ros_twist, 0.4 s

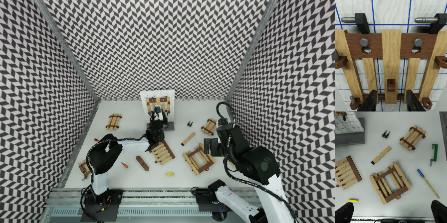R 163 -269 326, 64 2 -77, 1 -100 -2, 92. L 436 3 226, 100 6 -2, 6 -100 0, 34. Camera -113 -59 887, 63 1 -77, 0 -100 -1

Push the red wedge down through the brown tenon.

right_twist: {linear: {x: 0.000, y: 0.000, z: 0.000}, angular: {x: 0.00, y: 0.00, z: 0.00}}
right_gripper: {position: 0.092}
left_twist: {linear: {x: -0.065, y: 0.088, z: 0.039}, angular: {x: 0.10, y: 0.25, z: -0.09}}
left_gripper: {position: 0.042}
